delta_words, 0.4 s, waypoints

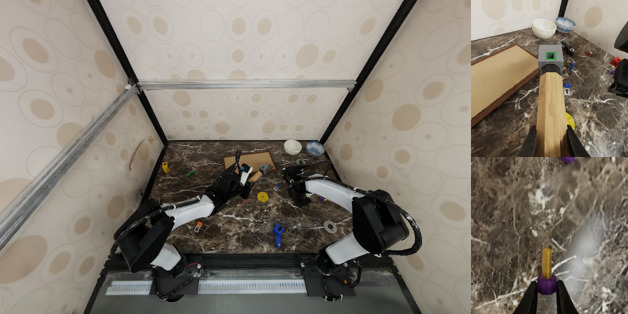R 319 744 321, 29 95 9, 36 -2 -93, 17. L 73 647 374, 68 44 58, 70 -19 -68, 28. Camera 799, 0 77 63, 100 0 0

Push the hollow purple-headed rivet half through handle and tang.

R up 3 away 1 tipaway 0 close 17 L right 8 down 9 away 14 tipaway 16 ccw 3 tipleft 16 close 28
